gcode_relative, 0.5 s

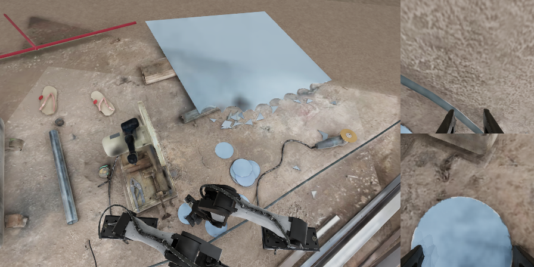R 138 85 21, 25 58 -77, 82 -56 -16, 93. L -102 15 71, 1 2 -100, -95 32 0, 31. Camera -111 44 1224, 52 1 -85, 5 -100 2

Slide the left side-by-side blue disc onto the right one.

T1 G91 G1 X37.8 Y-17.4 Z14.9 A-2.2 B0.9 C-3.4 S93.2
T2 G91 G1 X0.0 Y0.0 Z0.0 A0.0 B0.0 C0.0 S31.8
